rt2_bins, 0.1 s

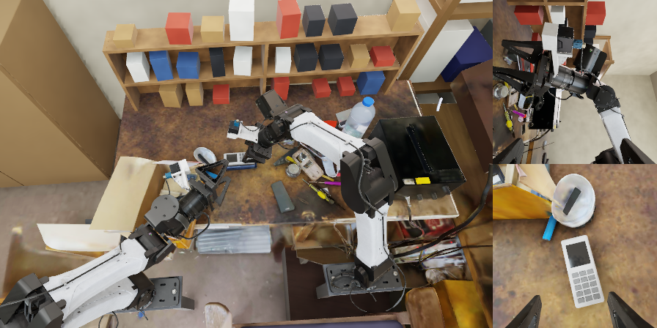R 386 -9 114, 8 57 -82, 98 -20 -4, 66. L 248 56 249, 70 -71 -1, 1 -1 100, 93. Camera -86 19 914, 47 -3 -88, -7 -100 -1

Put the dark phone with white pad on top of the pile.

0 121 123 129 124 130 115 76 128 128 128 128 128 128 3
